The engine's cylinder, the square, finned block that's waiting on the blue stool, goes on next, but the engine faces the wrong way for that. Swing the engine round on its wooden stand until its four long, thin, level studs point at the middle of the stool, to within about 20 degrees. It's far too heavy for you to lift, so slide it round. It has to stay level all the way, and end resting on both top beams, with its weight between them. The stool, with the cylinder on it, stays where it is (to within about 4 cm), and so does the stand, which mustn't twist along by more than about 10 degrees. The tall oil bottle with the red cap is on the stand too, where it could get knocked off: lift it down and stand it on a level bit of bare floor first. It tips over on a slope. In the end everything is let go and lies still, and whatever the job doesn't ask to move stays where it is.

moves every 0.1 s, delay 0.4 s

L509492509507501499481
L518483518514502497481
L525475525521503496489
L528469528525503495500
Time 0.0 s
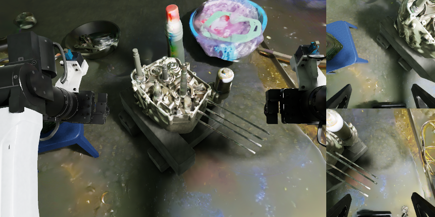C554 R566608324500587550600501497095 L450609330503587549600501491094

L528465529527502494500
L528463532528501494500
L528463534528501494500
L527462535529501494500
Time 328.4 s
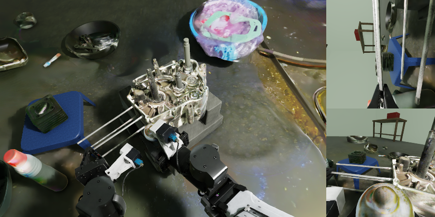C554 R483627327426501567566491574045 L442633317455511589508599492006

R490501511496500498490 L499487506510501494495
R500500500500500500490 L500500500500500500495
R500500500 L500500500
R504501497
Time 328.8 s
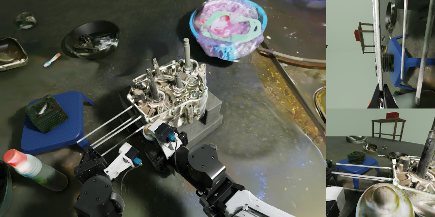C554 R482627328426501568567491573045 L442633318456511589508599492006

R504501497
R501501500 L499500501501500499495
R498501502498499499490 L500500502502500498495
R496501504 L500499503503501497495
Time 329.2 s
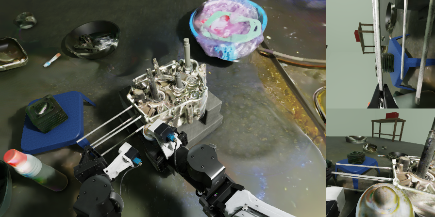C554 R482627328426501568567491573045 L442633318456511589508599492006

R494501507497500498490 L499499504504501496495
R492500509497500498490 L499498506505501496495
R491500512496500498490 L499498507506502495495
R491500512496500498490 L499497507506502495495
R500500500500500500490 L500500500500500500495
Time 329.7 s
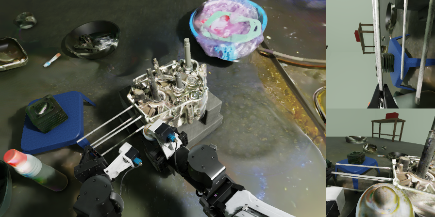C554 R482627328427501568568491573045 L442633318456511589508599491006

L500500500
R505501497
R504501498
R504501498
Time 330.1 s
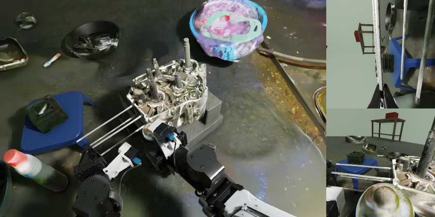C554 R482627328427501568568491573045 L441633318457511589508599491006

R503501498
R503501498
R502501499 L499500500501499499495
R501501501 L499498501
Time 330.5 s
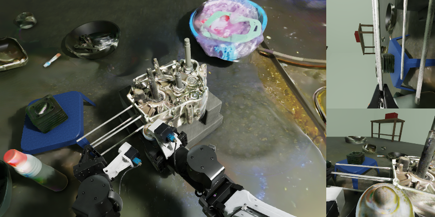C554 R482627328427501568568491573045 L442633318457511589507599491006

R500501503499501499490 L499497501502499499495
R498501504 L499496501503499498495
R497501506 L498494502503499498495
R496500508 L498493502504499498495
R495501509498502499490 L498492503505499498495
R494500511498502499490 L498490503506499498495
